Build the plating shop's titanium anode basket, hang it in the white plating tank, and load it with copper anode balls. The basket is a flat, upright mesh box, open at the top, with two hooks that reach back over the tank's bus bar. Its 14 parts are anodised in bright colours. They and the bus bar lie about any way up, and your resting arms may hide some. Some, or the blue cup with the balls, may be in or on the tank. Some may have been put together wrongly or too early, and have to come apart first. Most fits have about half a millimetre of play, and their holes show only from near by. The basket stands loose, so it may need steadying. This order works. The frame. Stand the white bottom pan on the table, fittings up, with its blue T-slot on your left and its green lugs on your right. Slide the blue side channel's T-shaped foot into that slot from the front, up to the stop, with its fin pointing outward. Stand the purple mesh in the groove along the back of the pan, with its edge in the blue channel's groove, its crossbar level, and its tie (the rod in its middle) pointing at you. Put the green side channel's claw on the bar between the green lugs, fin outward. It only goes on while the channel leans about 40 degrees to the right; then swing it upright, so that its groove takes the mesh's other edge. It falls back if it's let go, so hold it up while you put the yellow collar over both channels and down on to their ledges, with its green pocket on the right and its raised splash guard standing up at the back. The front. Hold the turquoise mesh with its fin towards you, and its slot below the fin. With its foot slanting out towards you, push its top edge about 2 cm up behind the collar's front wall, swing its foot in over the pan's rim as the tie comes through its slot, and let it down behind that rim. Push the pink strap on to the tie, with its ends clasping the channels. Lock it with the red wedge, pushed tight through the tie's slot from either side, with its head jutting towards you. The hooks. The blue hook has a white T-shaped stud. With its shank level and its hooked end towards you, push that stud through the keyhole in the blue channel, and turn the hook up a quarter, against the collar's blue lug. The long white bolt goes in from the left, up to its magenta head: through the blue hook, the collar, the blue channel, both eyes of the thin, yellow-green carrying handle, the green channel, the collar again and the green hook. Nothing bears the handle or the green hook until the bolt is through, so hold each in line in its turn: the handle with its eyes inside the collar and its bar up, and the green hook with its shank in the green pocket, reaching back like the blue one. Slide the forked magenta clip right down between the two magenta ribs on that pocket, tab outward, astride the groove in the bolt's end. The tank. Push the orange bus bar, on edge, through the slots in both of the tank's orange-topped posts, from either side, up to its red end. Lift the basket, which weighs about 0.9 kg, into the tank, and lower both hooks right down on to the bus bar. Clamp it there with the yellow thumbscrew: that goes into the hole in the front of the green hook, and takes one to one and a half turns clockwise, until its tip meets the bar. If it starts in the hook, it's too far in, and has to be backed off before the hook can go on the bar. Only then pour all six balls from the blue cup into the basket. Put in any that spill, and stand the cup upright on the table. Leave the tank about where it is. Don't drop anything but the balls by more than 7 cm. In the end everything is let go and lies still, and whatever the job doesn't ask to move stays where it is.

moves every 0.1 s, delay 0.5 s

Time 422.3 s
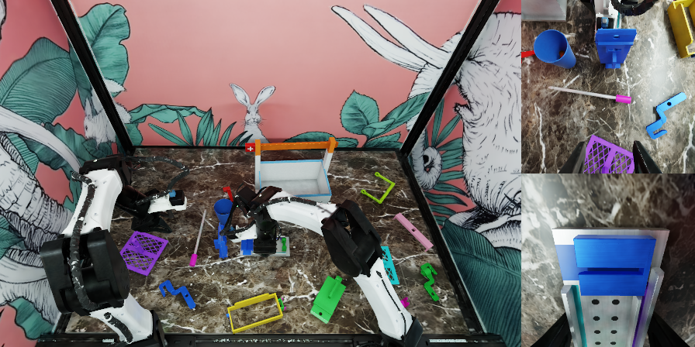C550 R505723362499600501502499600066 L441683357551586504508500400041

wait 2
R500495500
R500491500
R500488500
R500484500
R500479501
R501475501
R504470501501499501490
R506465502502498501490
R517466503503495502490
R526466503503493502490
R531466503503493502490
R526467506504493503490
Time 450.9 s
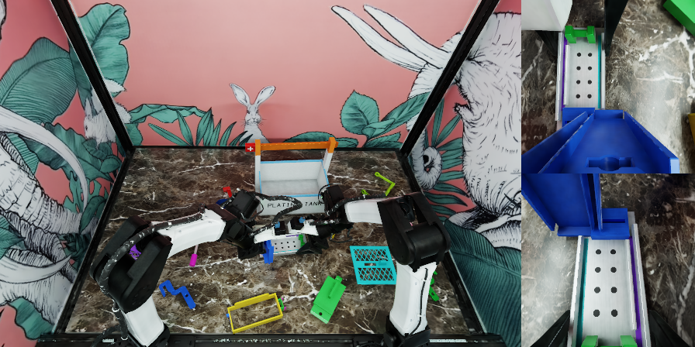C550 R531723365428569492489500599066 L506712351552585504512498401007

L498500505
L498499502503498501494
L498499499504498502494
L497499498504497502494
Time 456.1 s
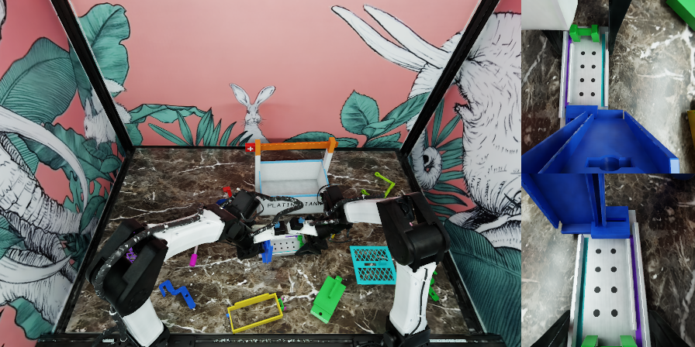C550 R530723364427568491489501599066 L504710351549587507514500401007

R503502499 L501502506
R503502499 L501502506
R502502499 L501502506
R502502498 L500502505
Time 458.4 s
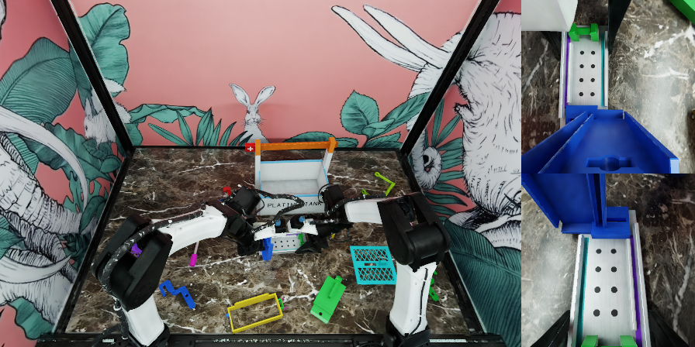C550 R531723366428569493490500600066 L505711353549587505511500401007

R499500497 L499500505
R500500497 L499499505
R499500497 L499499504
R499500498 L499499504
L499499504
L499499504
L499499504
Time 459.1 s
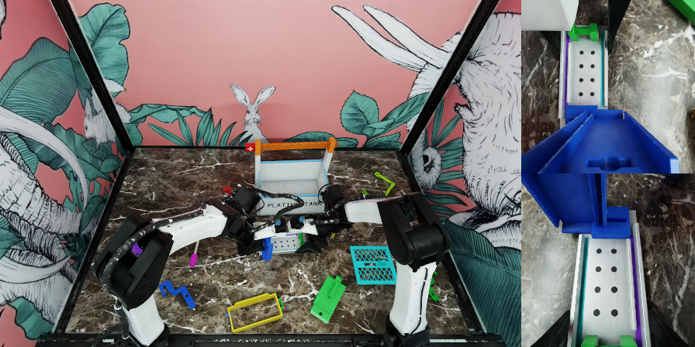C550 R531723366428569493490499599066 L505711353549587505511499401007

L499499504
L499499503
L499499503
L499500503
L499500503
L499500503
R500501498 L499500503
R500501498 L499500503
L499500502503499500494
L499500501505499500494
R500501498 L499500504505500500494
R499501498 L498500507504500500493
R499501498 L498500506
R500501498 L498500509
R500501498 L498500512
R500501497 L498500513
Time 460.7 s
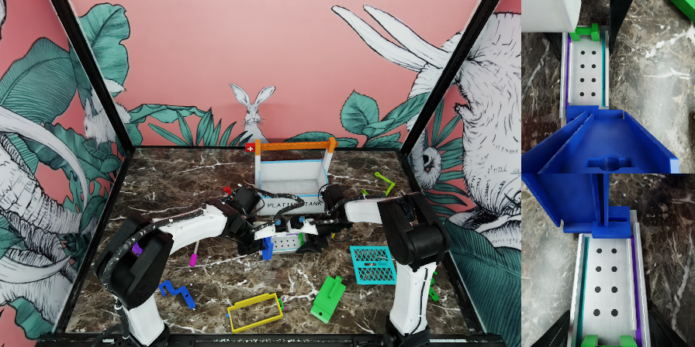C550 R531723366428569493490499599066 L505711354549587507511501401007

R500501497 L498500513
R500501497 L498500512
R500501496 L499500509
R501501496 L499500507
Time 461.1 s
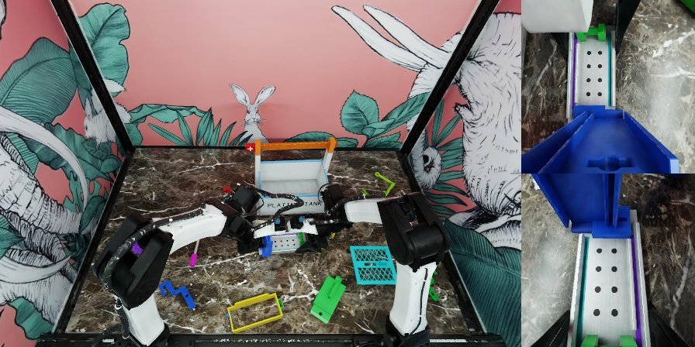C550 R531723366428569494490498599066 L505711356549587508511503401007

R500501496 L499500508
R500501496 L499500508
R501501496 L500500505
R501501496 L500500503
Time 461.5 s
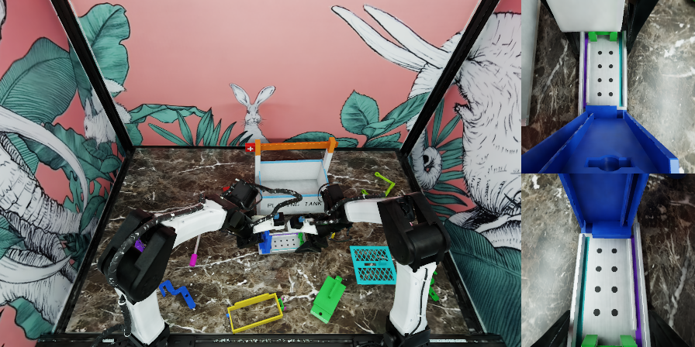C550 R531723366428569494489497599066 L504711360549587509512504401007

R501501496 L500500503
R501501496 L500500503
R501501496 L500500503
R501501496 L500500503
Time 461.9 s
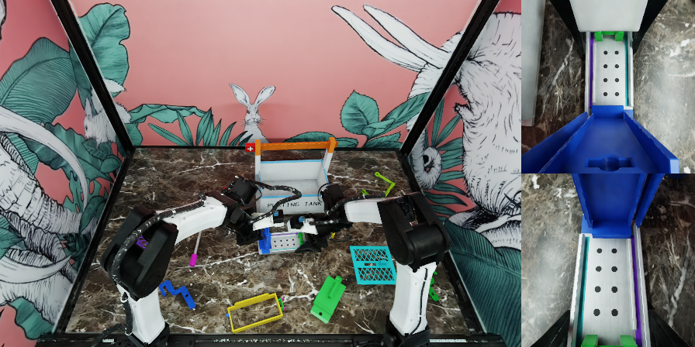C550 R531723366428569494489497599066 L504711362549587509511504401007

R501501496 L500500503
R501501496 L500500503
R501501496498501500523 L500500503500500500522
R501501496498501500523 L500500503500500500522
R500501497498501500514 L503500500499501499517
L511503488496504497500
L512504485496505496500
R498500502 L511504486496505496500
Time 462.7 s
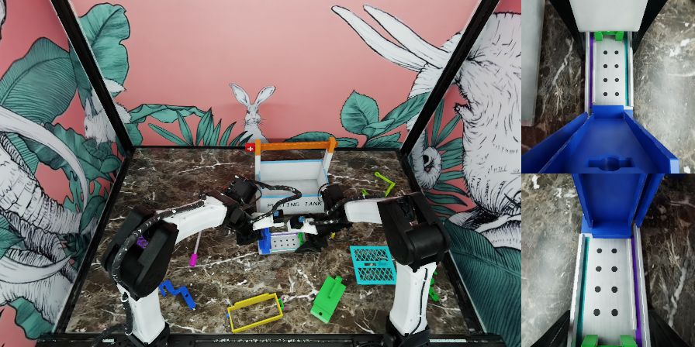C550 R531723366428569494489497599070 L503711363548587510512504401009

R498500502 L510504487496504497500
R498500502 L506505489496503498500
R498500502 L502505492496501499500
R499500502 L499504494
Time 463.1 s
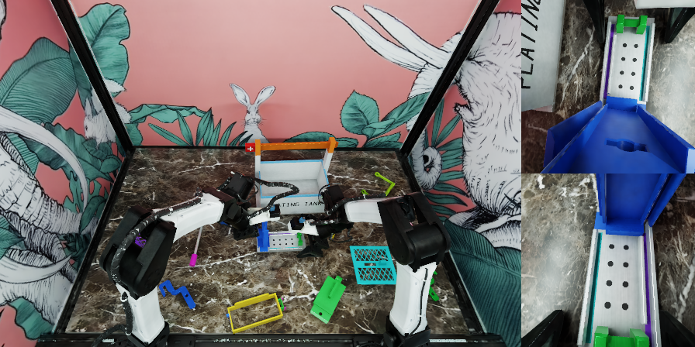C550 R532723365429570492489500599088 L500710367545588515516509402028

L498503496
L498502497
hold
hold
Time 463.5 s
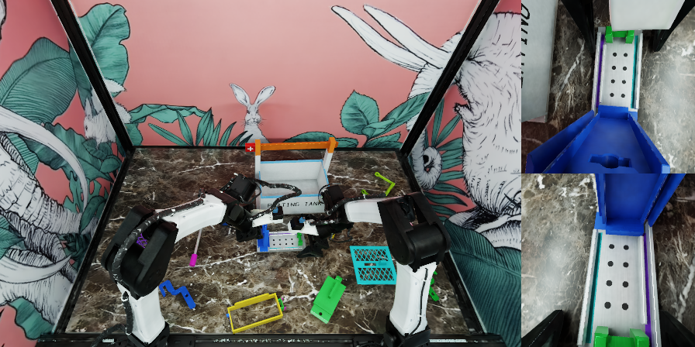C550 R532723365429570492489500599088 L503710365548587512512507401028

hold
R501498501 L497497500
R503496502 L495493499
R505494502 L493490499
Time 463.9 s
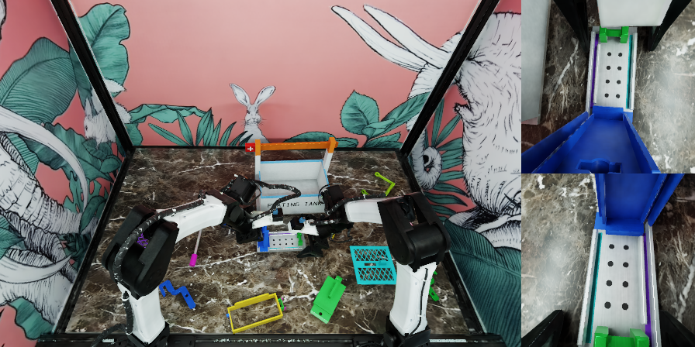C550 R532723365429570492489500599088 L503711364548587510512505401028

R506492502 L492487500
R508490503 L492483501
R508488504 L492480503
R508486504 L491478504503499499500
R507483505501502501500 L492478504
R507481505501503501500 L491479504502499500500
R507478506501503501500 L491479504
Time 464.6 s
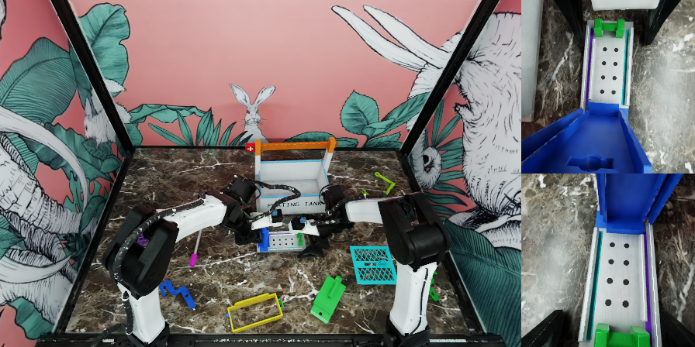C550 R533723365429570492489500599088 L502711362547588508512502401028

R506476507501504501500 L490480505502498501500
R506474508502505502500 L490480506502498501500
R509470510501509500500 L488480507502497501500
R513466511500513499500 L485482507502496502500
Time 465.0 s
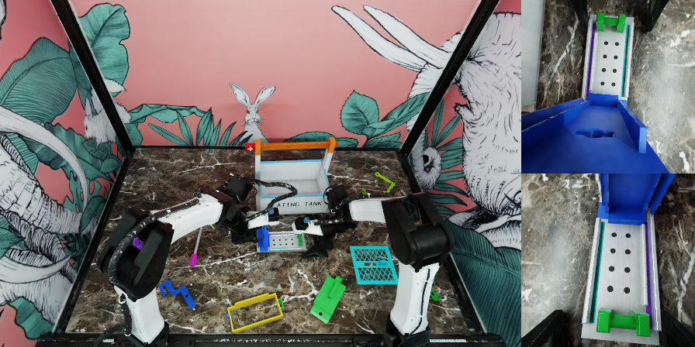C550 R536723364430571491490502599088 L499710362546589507513501401028

R516464511498518497500 L480483507501494504500
R519465510497522496500 L477484507500493505500
R520466508495524494500 L471486508498490507500
R521468508494525494500 L466488507497489509500
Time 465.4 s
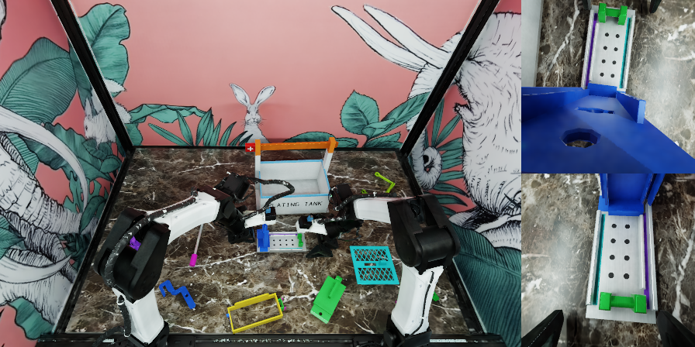C550 R539721364432573492493505600088 L496708361544590506515499401028

R521469509494525494500 L458489506495486511500
R521469510495526494500 L453491505494484513500
R514472510498520496500 L462491504495488511500
R513470512499519497500 L461492503494487512506
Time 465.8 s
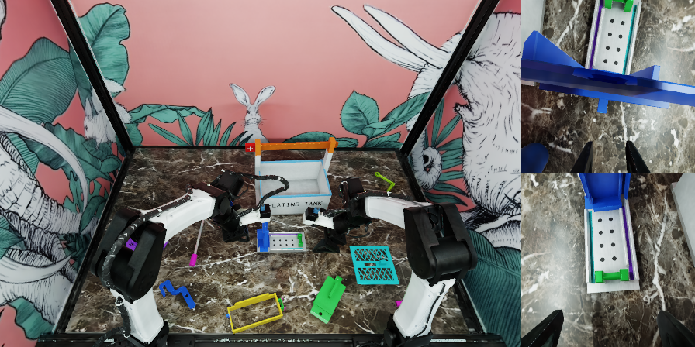C550 R546714365437578500510508599088 L491708361541591504520496402028

R514467514499520496500 L458493502493486513506
R512469516501517498500 L463495501494488512500
R513466516502518497500 L458498500492487513507
R515466514501520496500 L455501499490486514507
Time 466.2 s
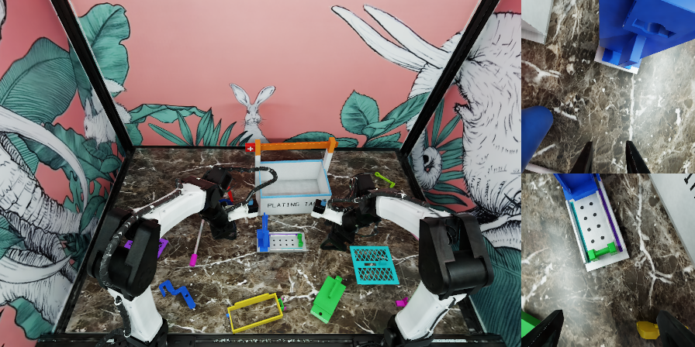C550 R553709364446584506533514593088 L480708363532595502533491406028

R512468513502517497500 L461500500491488512500
R506472513504512500500 L457500499490487513506
R501478512505507502500 L455499498489486514506
R498480512506504503500 L462498497491489513500
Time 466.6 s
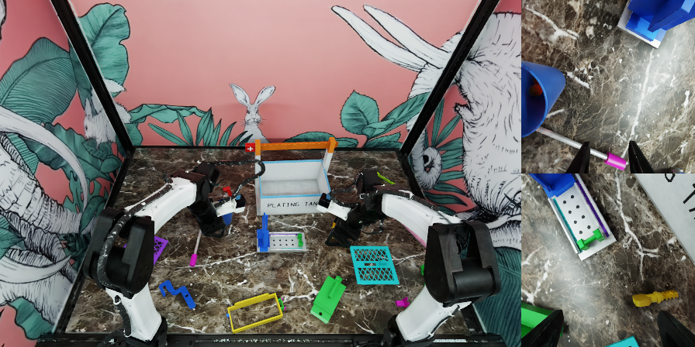C550 R558705364454589509549516586088 L470706364524597500545490411035

R497480514507503503500 L457498496490487514505
R496480515507502504500 L454498495489486515505
R496479515508502504500 L461498496490488513500
R495481514507502504500 L457499495489487514500
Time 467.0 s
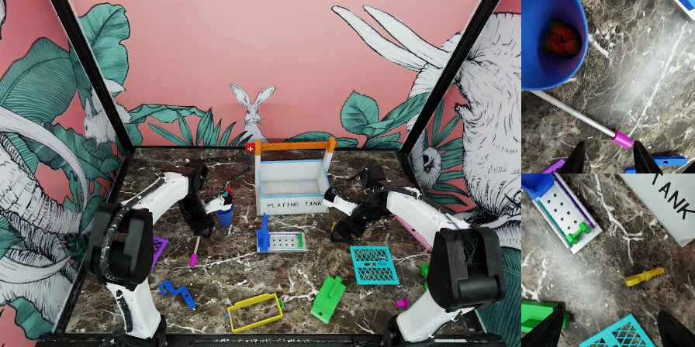C550 R562701364461592511561516578088 L459708365515599495557487419043

R495487509505501504500 L454498493487487515500
R495493506503500503500 L461496493489489513500
R496498504 L456497492488488514500
R498499502 L454496490487487515500
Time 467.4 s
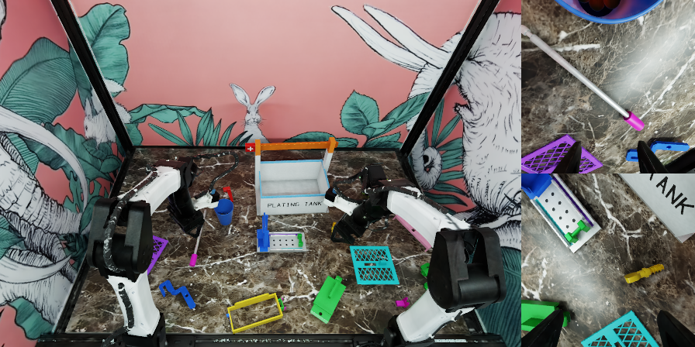C550 R563700365462592512562516577088 L448709366507599488568487428049

R499499502 L461496491488489513500
L459496491488488513500
L462495489487489513500
L463494490487490513500
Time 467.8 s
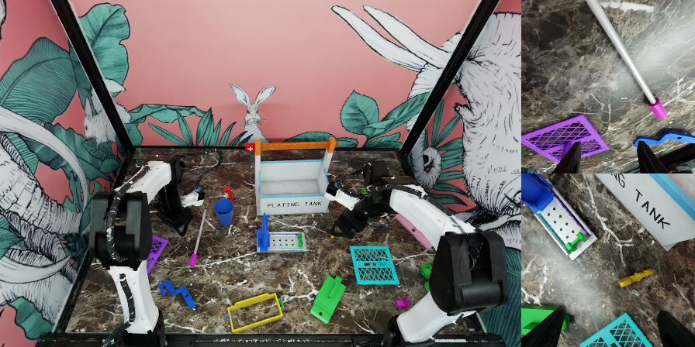C550 R562697367460590516563514576088 L437710366499598480578488439049

L470494488489492511500
L474493487489494510500
L477492487490495509500
L477492489491495508500
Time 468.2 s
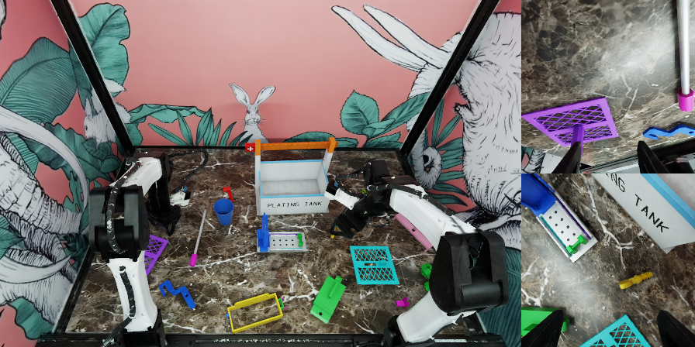C550 R562696368459590517563514576088 L426711367494596472586491450049

L478493488491495508500
L480493488491496507500
L482493489491496507500
L483493489491497507500
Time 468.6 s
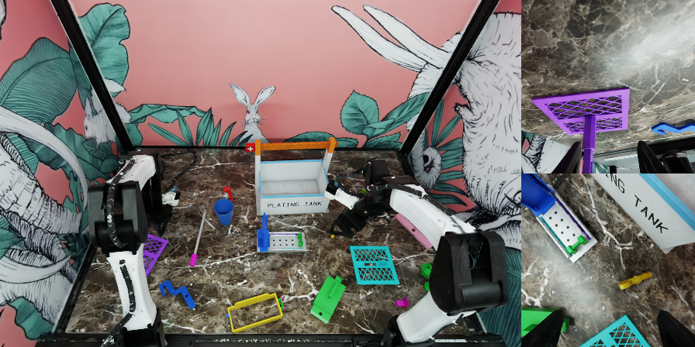C550 R562696368459590517563514576088 L419712367490593466590495458049

L482493489491497507500
L485492489492498506500
L488492489492498505500
L490491489493499504500
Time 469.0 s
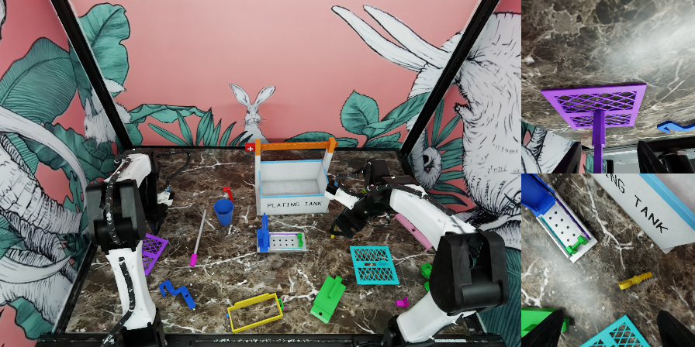C550 R562696368459590517563514576088 L414712367488592463593497462049

L491492489493500504500
L492492489493500504500
L492492489494500504500
L493493490494500503500
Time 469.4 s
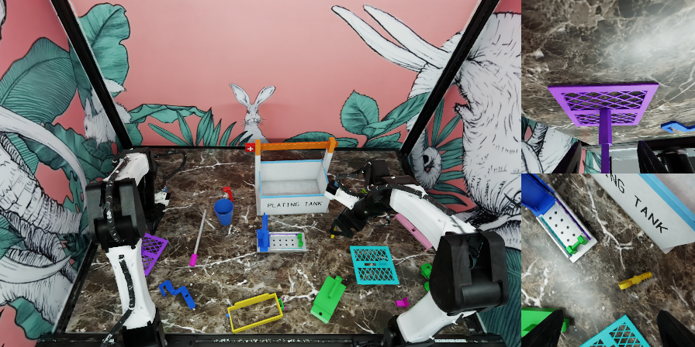C550 R562696368459590517563514576088 L412712367487591460594498465049

L495495492496500502500
L497497495497500501500
L500499498
hold
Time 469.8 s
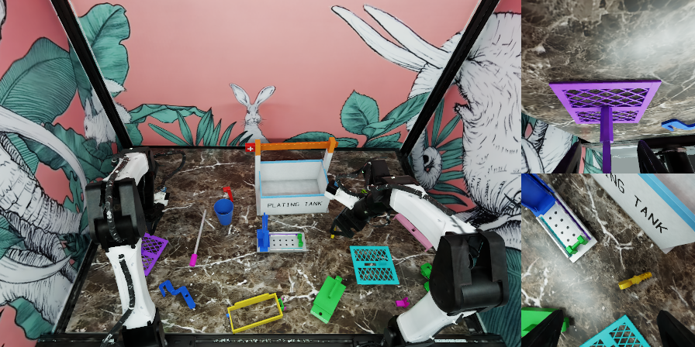C550 R562696368459590517563514576088 L411711366486590459594499466049

hold
hold
hold
L498509494
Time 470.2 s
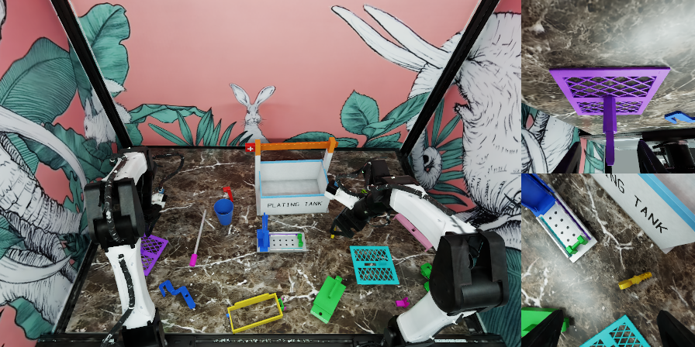C550 R562696368459590517563514576088 L409710364484588455594500466049

L496516489
L494521485500500500500
L493516489
L494512496504500501500
L495508499505501501500
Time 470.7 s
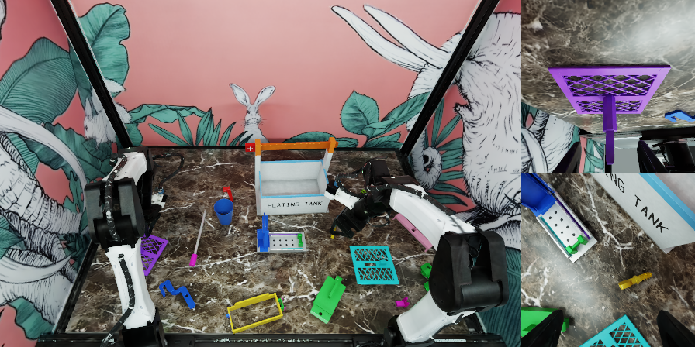C550 R562696368459590517563514576088 L409710364484588454594500466049

L496506500505502501500
L497503500505502501500
L497502500505502501500
L496501500505501501500
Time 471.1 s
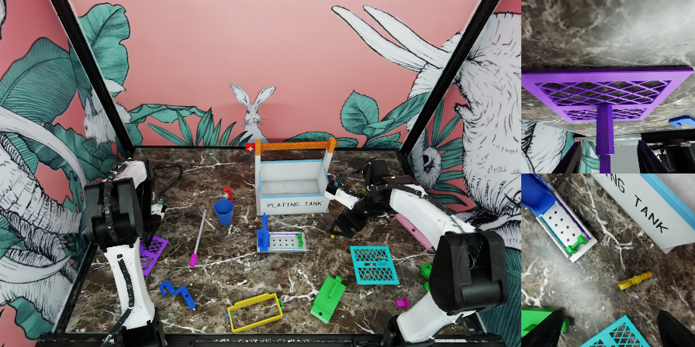C550 R562696368459590517563514576088 L408717358485585449595497468049

L496502499505501500500
L496502498505501500500
L497500499505502500500
L498497501505502500500
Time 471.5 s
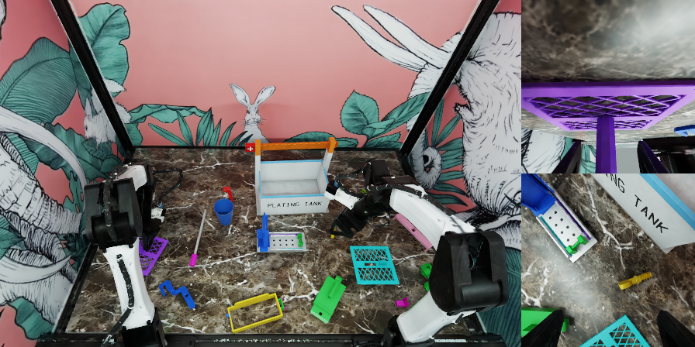C550 R562696368459590517563514576088 L408720357485585450595498468049

L498495503505502501500
L498494503504502501500
L498494502504501500500
L499494502504501500500
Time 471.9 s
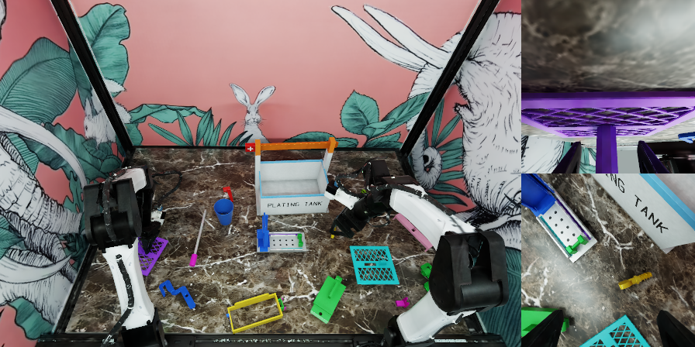C550 R562696368459590517563514576088 L407722355485585450595498468049

L499495501503501500500
L499497501
hold
hold
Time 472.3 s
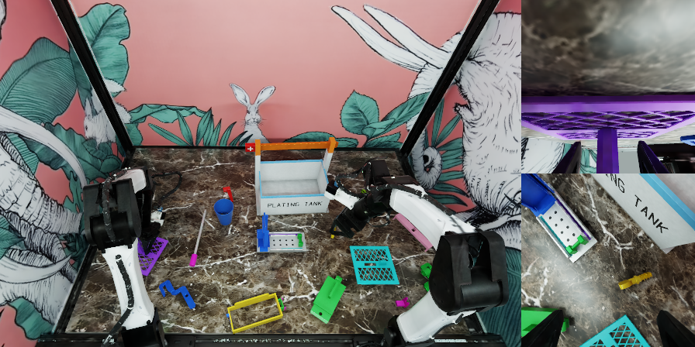C550 R562696368459590517563514576088 L407723355484586451595499468049

hold
hold
hold
L501502499
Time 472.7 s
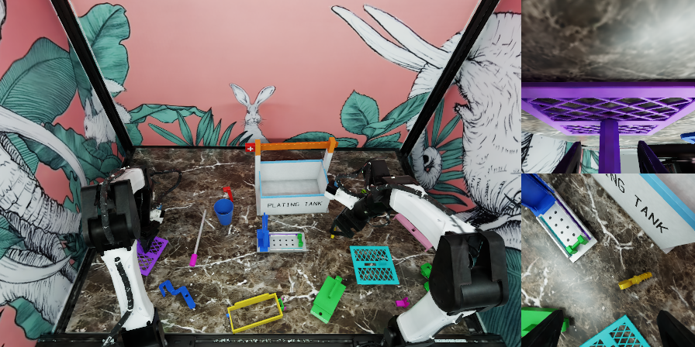C550 R562696368459590517563514576088 L407721356484587454594500467049

L501503499
L501502499500500500460
L500502500500500500460
L500501500500500500476
L500501500500500500490
L500501500500500500490
L500501500500500500490
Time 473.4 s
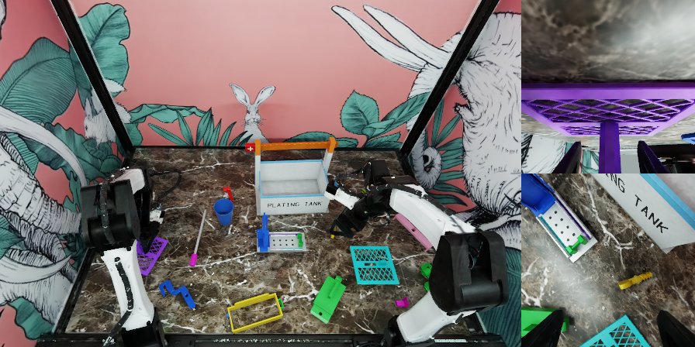C550 R562696368459590517563514576088 L407722356484587454594500467039

hold
hold
hold
hold
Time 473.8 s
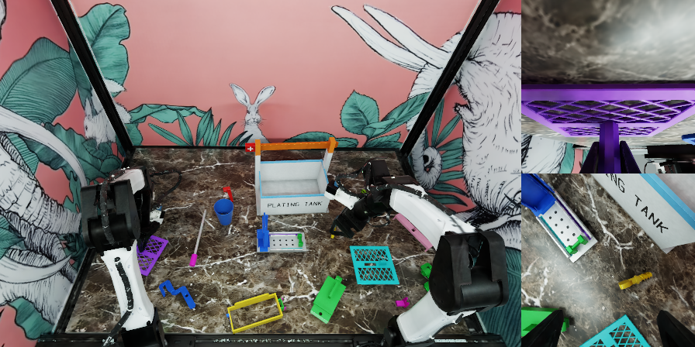C550 R562696368459590517563514576088 L407722356484587454594500467017

R507494496500507499500 L500497500
R515488493500514498500 L500492500
R521482489500521496500 L501488500
R524478485500525496500 L501484501
R525479482498526496500 L501476503501500501490
R526483482497527496500 L502468505502500502490
R526487482496527496500 L508465517507500508490
R525486482497527496500 L513465527511500513490
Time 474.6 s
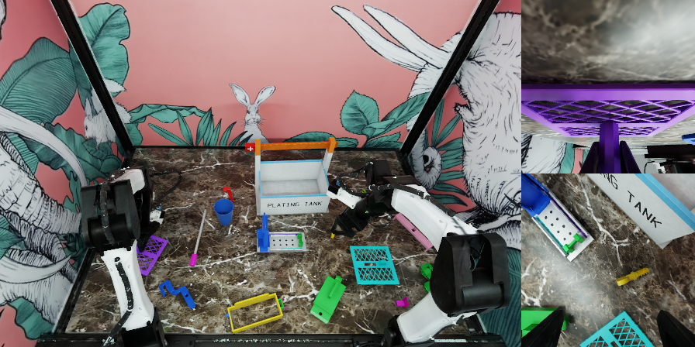C550 R564695368462590519568513572088 L407722356484587454594500467017

R519490486498520497500 L513473523509500512490
R519489486498520497500 L516477526512498513490
R520487487498522497500 L516479528514497514490
R517488490499518498500 L511481525513496512490
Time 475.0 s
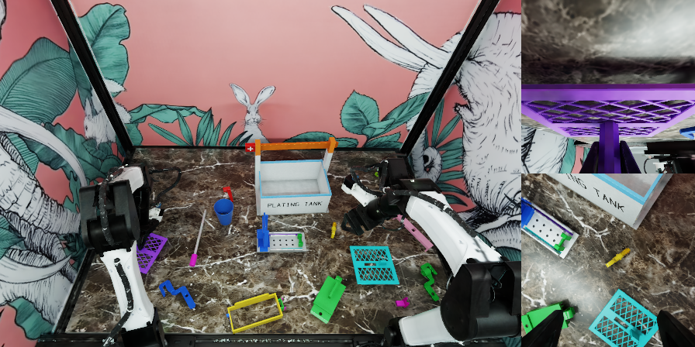C550 R571687364472592529583508555088 L406718357483588455594501467017

R518483491501519497500 L515479531517497512490
R519480491502520497500 L518478535520496513490
R516482492502518497500 L515479531518496511490
R518481491502519497500 L520476534521496511490
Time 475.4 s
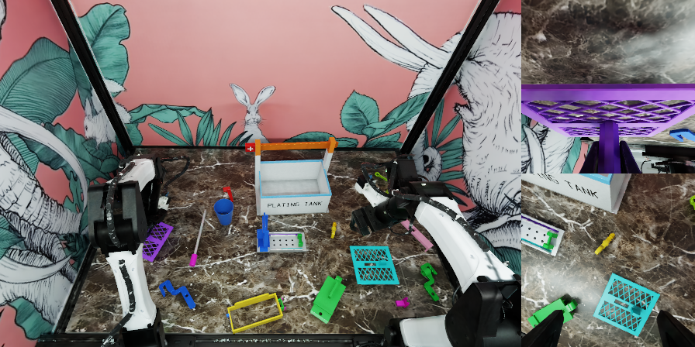C550 R577683360482593531593506537088 L411713364473589464593514465017

R520481490502520497500 L522474534523495511490
R518483491502518497500 L518476531521495509490
R512487494502513498500 L523473533523496508490
R506492497502508499500 L525471534525495508490
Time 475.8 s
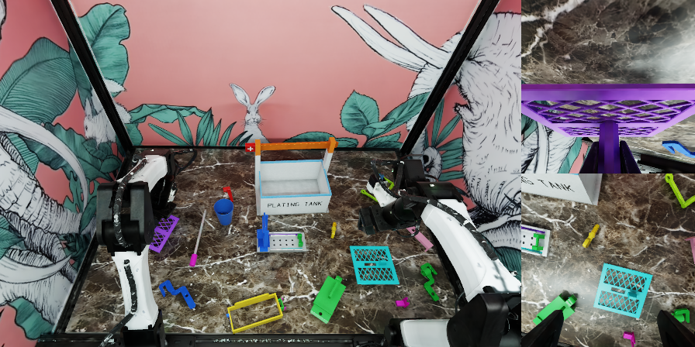C550 R582680357490594531598504520088 L417710372464589474591528468017

R504495499502505499500 L521472530523495507490
R503495500503503499500 L526469531525495506490
R502495501503503499500 L528468531526495505490
R502495501503502500500 L525468529525495504490
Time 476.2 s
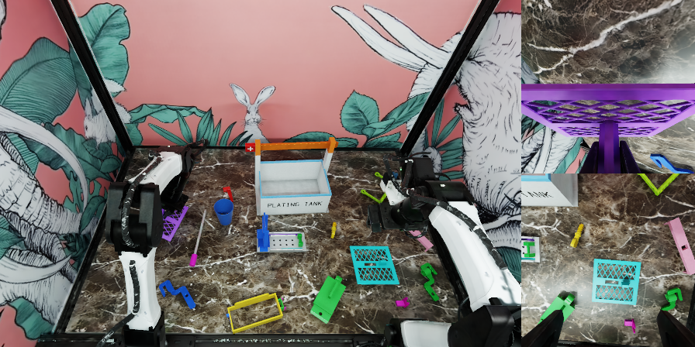C550 R587676354498595532600501505088 L424707379457589487588539474017

R501495501503502500500 L530466528527495502490
R501496501 L532464528528495501490
R500497501 L529465526526495501490
R500499502 L532463526527495500490
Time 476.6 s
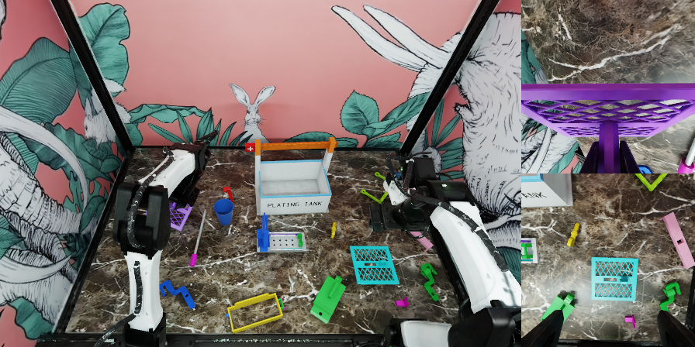C550 R588675354499595532600500501088 L432703386452588500586548482017

R500500502 L534461525528494498490
R500500502 L530463522527494498490
R500500502 L533461521528495497490
R500500502 L535459520529494495490
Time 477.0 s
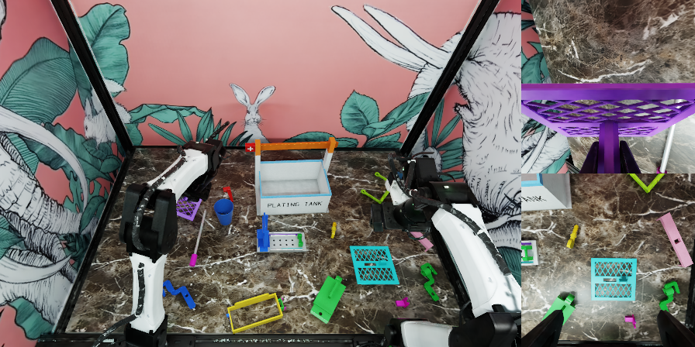C550 R588674353500594533600500499088 L441698391449585514585552492017

L533459519527495495490
L536456518528495493490
L537454516529494492490
L534456514527494492490
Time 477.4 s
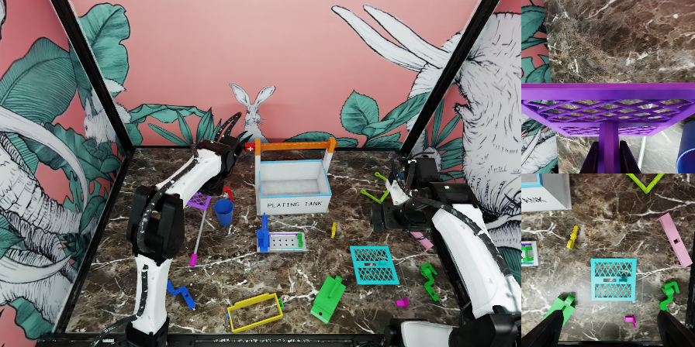C550 R588674353500594534600500499088 L451693395449582528585552503017

L536454513528494490490
L537452511528495489490
L533454510527495489490
L536451507527495488490
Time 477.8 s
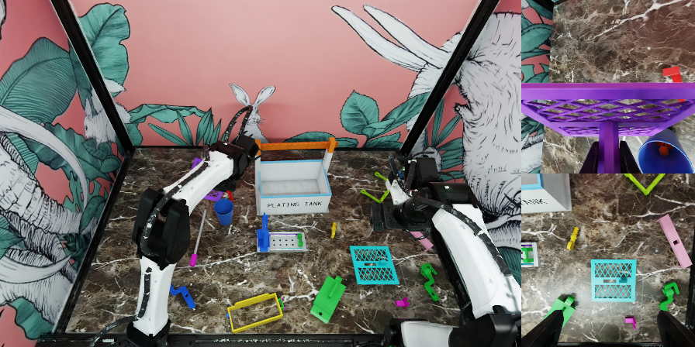C550 R588674354500594534600500499088 L462688398451577541587548513017

L538449506528494486490
L534451505526495486490
L535451503526495485490
L535451500526495484490
